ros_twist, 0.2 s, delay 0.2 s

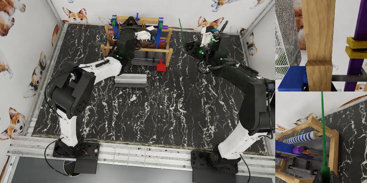R 516 -171 149, 72 52 -47, 16 -77 -62, 11. L 554 106 248, 100 2 0, 0 0 -100, 20. Camera -33 35 801, 40 3 -92, 8 -100 1

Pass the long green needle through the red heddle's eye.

right_twist: {linear: {x: 0.000, y: 0.000, z: 0.000}, angular: {x: 0.00, y: 0.00, z: 0.00}}
right_gripper: {position: 0.000}
left_twist: {linear: {x: 0.002, y: -0.001, z: -0.026}, angular: {x: 0.00, y: 0.00, z: 0.00}}
left_gripper: {position: 0.000}
